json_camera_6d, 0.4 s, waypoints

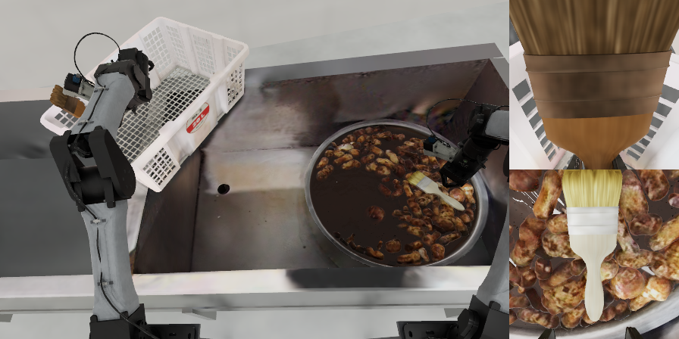R 567 28 891, 13 52 84, 77 -59 24, 47. L -424 -140 808, -86 23 46, 0 -89 46, 19. Camera 693, -12 -49 -86
{"right": {"position": [0.567, 0.028, 0.891], "rotation": [-0.624, -0.619, 0.477, 0.771, -0.589, 0.244], "gripper": 0.047}, "left": {"position": [-0.424, -0.140, 0.808], "rotation": [-0.513, -0.392, -0.764, 0.000, -0.890, 0.457], "gripper": 0.019}}

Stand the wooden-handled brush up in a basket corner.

{"right": {"position": [0.567, 0.028, 0.891], "rotation": [-0.624, -0.620, 0.476, 0.771, -0.589, 0.244], "gripper": 0.046}, "left": {"position": [-0.439, -0.137, 0.819], "rotation": [-0.472, -0.404, -0.784, -0.012, -0.886, 0.464], "gripper": 0.000}}
